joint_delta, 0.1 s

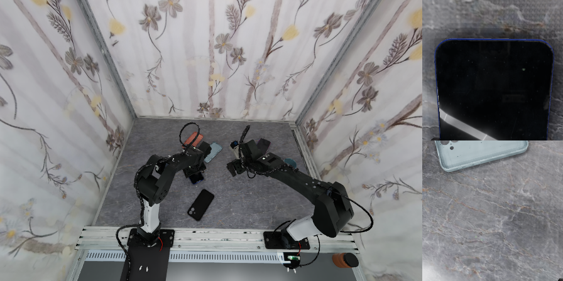R joints 35 88 64 -32 0 0, 325 -80 129, 45 31 -84, 57 -82 0, 94. L joints -31 111 72 -45 -12 -61, 334 145 18, 20 14 -97, 50 -87 -2, 71. Camera -109 72 891, 60 -3 -80, 1 -100 4

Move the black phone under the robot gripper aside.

R500500500500500500501 L501500505500502501493
